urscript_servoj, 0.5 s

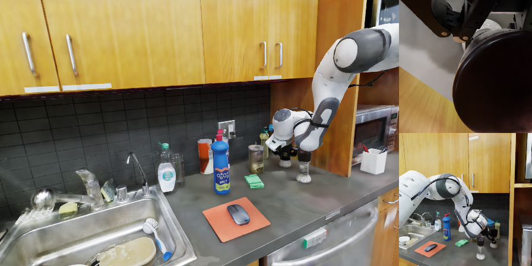R joints -11 43 -7 -97 -69 161 -82, 726 -237 51, 39 -49 -78, 78 63 -1, 39. Camera -21 575 441, 90 -38 -21, -40 -91 -8
servoj([-0.1921, 0.7502, -0.1241, -1.6874, -1.2023, 2.8154, -1.4283])
rq_move(140)

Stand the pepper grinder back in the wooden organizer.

servoj([-0.1880, 0.7557, -0.1289, -1.6820, -1.2050, 2.8191, -1.4212])
rq_move(232)
